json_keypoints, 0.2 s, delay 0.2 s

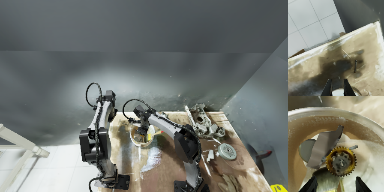R 304 84 79, 9 13 -99, 96 -29 5, 56. L 323 313 154, 10 17 -98, 96 -27 5, 19. Camera -79 66 854, 68 4 -73, 9 -100 3
{"right": {"points": [293.1, 68.6, 197.7, 268.0, 94.8, 77.2, 340.3, 73.2, 81.1]}, "left": {"points": [310.7, 293.5, 271.6, 341.5, 308.3, 154.9, 304.4, 318.6, 152.8]}}

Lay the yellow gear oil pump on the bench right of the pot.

{"right": {"points": [285.7, 48.3, 162.5, 275.1, 99.2, 48.1, 343.9, 70.6, 53.3]}, "left": {"points": [311.0, 293.5, 271.6, 341.9, 308.2, 154.9, 304.1, 318.7, 152.8]}}
